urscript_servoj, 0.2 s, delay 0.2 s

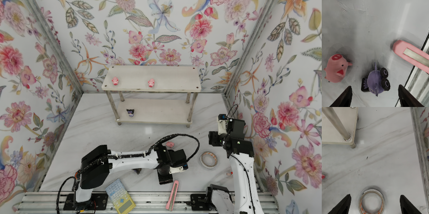R joints -13 55 51 -48 -7 -10, 263 -341 182, 62 -1 -78, -1 -100 1, 71. L joints -74 117 89 -58 2 7, 115 -78 45, 1 -7 -100, -98 -18 1, 69. Camera -125 -57 876, 64 0 -77, 0 -100 0
servoj([-0.2223, 0.9588, 0.8977, -0.8446, -0.1218, -0.1708]) # right
rq_move(59) # right
servoj([-1.2831, 2.0373, 1.5511, -1.0153, 0.0263, 0.1152]) # left
rq_move(65) # left

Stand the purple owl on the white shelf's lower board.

rq_move(58) # right
servoj([-1.2770, 2.0732, 1.5211, -0.9499, 0.0456, 0.1357]) # left
rq_move(80) # left
